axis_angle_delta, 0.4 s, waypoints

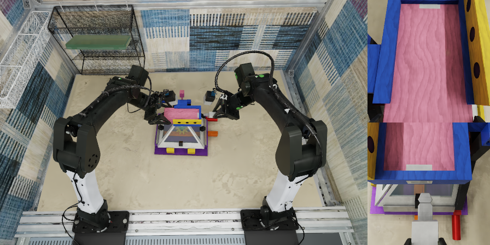R 366 -128 170, 6 60 -79, 100 -4 5, 19. L 369 58 169, -2 -71 -71, -100 4 -2, 70. Camera -102 -11 898, 51 1 -86, -1 -100 -2

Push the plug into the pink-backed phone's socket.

right position: -0.3 0.0 -0.2; rotation: -0.04 0.98 0.21 0.8; gripper: 0.0
left position: 0.1 -0.2 -0.1; rotation: -0.62 -0.50 -0.61 0.8; gripper: 2.8
